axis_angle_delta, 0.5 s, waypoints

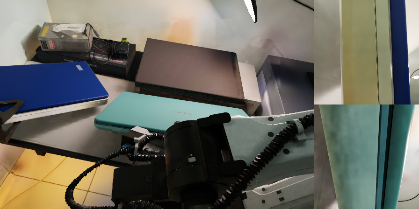R 157 -141 173, 80 -28 -53, 51 -14 85, 25. L 317 213 101, 74 -63 -24, 11 -24 96, 40. Camera -64 5 538, 62 -22 -75, -20 -97 11

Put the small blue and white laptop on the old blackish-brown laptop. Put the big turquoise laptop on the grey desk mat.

right position: 1.3 -2.9 -0.6; rotation: -0.82 -0.55 0.17 11.2; gripper: 0.0
left position: -0.1 -0.2 1.0; rotation: 0.42 -0.89 -0.20 4.6; gripper: 0.0
